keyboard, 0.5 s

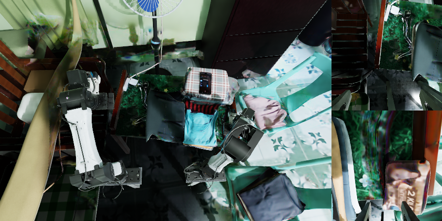R 382 984 367, 2 98 20, 99 1 -12, 43. L -275 670 385, 0 88 47, 100 -2 4, 95. Camera 1573, 1 89 46, 100 -1 0

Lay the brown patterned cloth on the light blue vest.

R> d3 f37 s11 q1 x1
